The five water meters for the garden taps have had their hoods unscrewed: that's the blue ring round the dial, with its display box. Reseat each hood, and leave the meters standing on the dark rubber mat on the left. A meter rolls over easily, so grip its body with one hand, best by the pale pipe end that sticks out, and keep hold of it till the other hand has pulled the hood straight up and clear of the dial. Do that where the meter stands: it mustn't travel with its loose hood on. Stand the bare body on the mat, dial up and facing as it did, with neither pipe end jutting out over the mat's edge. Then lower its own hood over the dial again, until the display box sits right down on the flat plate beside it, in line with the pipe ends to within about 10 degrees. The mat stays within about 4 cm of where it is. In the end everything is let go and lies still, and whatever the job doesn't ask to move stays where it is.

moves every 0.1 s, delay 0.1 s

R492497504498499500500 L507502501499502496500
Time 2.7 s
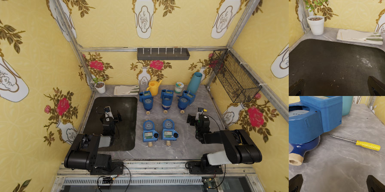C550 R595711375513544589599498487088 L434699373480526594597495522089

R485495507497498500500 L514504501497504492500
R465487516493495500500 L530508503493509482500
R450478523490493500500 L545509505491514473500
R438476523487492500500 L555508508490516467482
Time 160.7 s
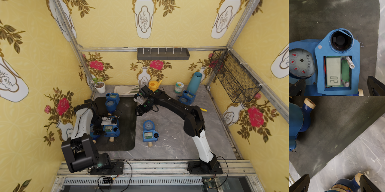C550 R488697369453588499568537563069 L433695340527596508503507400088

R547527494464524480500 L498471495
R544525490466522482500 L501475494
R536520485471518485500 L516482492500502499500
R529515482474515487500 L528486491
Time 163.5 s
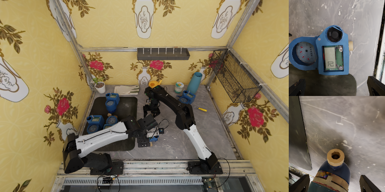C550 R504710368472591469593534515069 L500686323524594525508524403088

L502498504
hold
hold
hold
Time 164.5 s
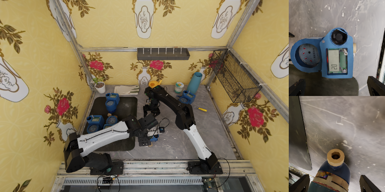C550 R504710368472591469593534515069 L501687325523593527509525404088

L504522503496500502500
L504519501497501501500
L504516501
R499505500 L504515499
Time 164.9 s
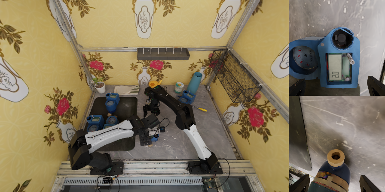C550 R504710368472591469593534515069 L502694328519595525511523403088

R497509498500501500500 L504515500
R496514497499502500500 L504515499
R495516495499503499500 L504514499
R492511496 L504512499
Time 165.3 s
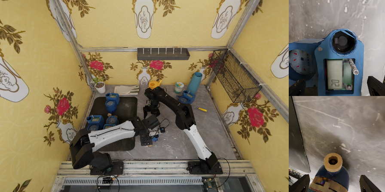C550 R504714368473591468593533514069 L503698329519595525511523403088

R491508496 L503512499
R492505496 L503510498
R493505496 L502508497498502499500
R493505497 L502506496498502499500
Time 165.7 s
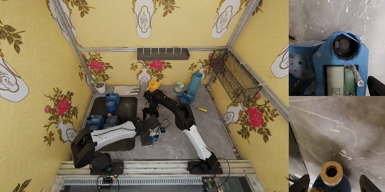C550 R503718366473591468594532513069 L503700330519595526511524404088

R494505496 L501504495498502500500
R494505496 L500504495497502500500
R495504496 L500504495497502500500
R495502497 L500504495497502500500
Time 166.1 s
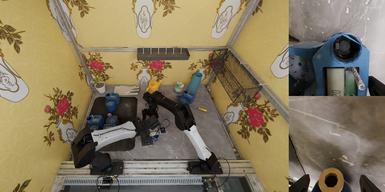C550 R502721365473591469594533512069 L504701330520595526511524404088

R496501497 L500504495498502500500
R497500496 L499503496
R498498496 L500501498
R498497497
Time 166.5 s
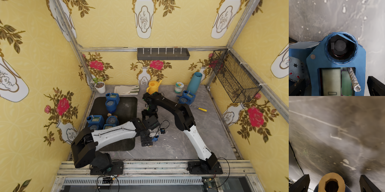C550 R501722365472591469594533512069 L503702329520595524510522403088

R498496497
R499496497
R499497497
R499498497
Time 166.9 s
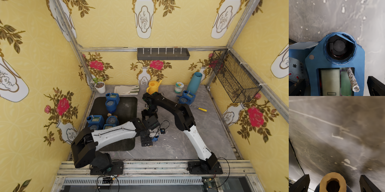C550 R501722365472591470594533513069 L504702329520595523510522403088

R500499499
hold
hold
hold
R500501500500500501460 L500499500500500500462
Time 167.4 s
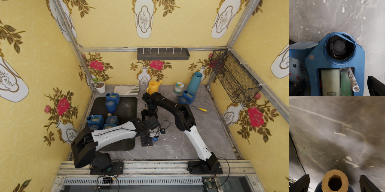C550 R500721365472591470593533513069 L504702329520595523510522403088

R500501500500500500460 L500499500500500500462
R500500500500500500467 L499500498499500501479
R500499501500500501485 L496501498499499502483
R500499501500500501485 L496501498499499502483
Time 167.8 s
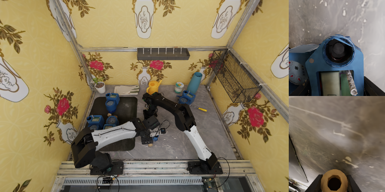C550 R500722364472591470594533513032 L505701329522595524509522403068

R500499500500500501485 L497500499499499502483
L497500499
L497500499
L497498499
L497495498
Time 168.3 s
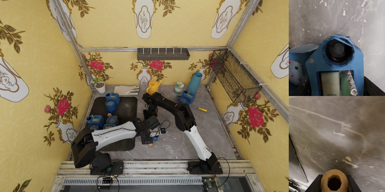C550 R501722364472591470593533513032 L505701329522595524509522403068

L497489498
L497484497
L497476498
L499471498
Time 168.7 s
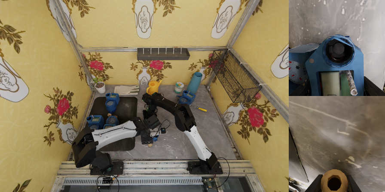C550 R500722364471591470593534513032 L504700329519596522509520403068

L501471499
L503471500502500497490
L503476500503500496490
L504479501503500496490
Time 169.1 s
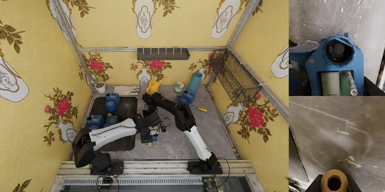C550 R500722364471591470593534513032 L503694328517597520510519402068

L505484502504501495490
L508484505505501494490
L510486506505501493490
L511485507505501492490
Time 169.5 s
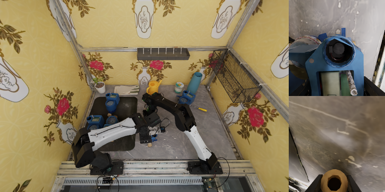C550 R500722364471591470593534513032 L501693326514597518510517402068

L511485507505501492490
L511485507505501492490
L511486507505501493490
L510490506504501494490
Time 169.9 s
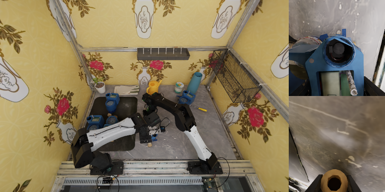C550 R500722364471591470593534513032 L501691327516597520510518402068

L508495505503501496490
L505499503
L502501501
hold
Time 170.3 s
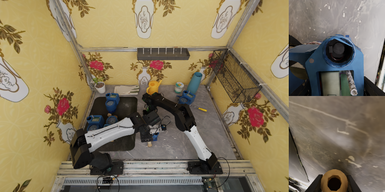C550 R500722364471591470593534513032 L504689328521595522510521403068

hold
L499502499
L498502499
L498502499
L498502499
L498502499
L498502499
L498502499
R500500500500500499537 L496498500
